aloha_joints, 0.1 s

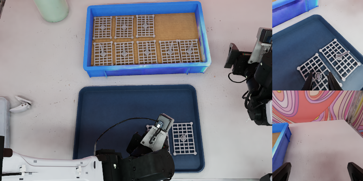R joints 2 98 26 54 8 4, 418 -313 103, 95 -11 -30, -12 -99 -3, 96. L joints -80 94 39 6 -33 -32, 155 -43 60, 63 -44 -64, -57 -82 0, 28. Camera -2 1 725, 41 3 -91, 1 -100 -3
[-1.388, 1.648, 0.688, 0.104, -0.582, -0.561, 0.29, 0.042, 1.709, 0.450, 0.944, 0.139, 0.064, 1.00]

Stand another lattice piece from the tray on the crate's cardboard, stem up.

[-1.376, 1.656, 0.672, 0.141, -0.552, -0.531, 0.22, 0.042, 1.709, 0.450, 0.944, 0.139, 0.064, 1.00]
